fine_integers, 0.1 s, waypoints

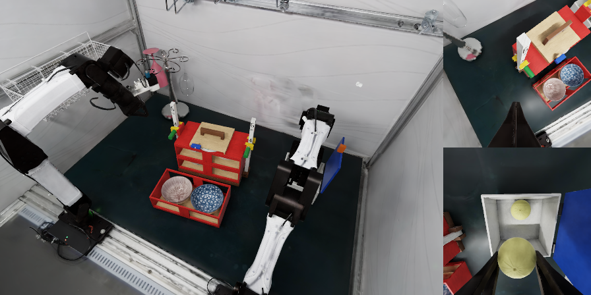R 482 -314 139, 17 -1 -99, 6 -100 2, 56. L 330 224 291, 43 -25 -87, -48 -88 1, 0. Camera -134 -299 817, 61 30 -73, 44 -90 0
48221,-31437,13908,31183,894,2629,5635,32954,22373,29085,28216,-7240,7401,0

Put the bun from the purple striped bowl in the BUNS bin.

48254,-31259,12063,31157,970,2757,5116,33443,21158,29841,27840,-6014,7995,0
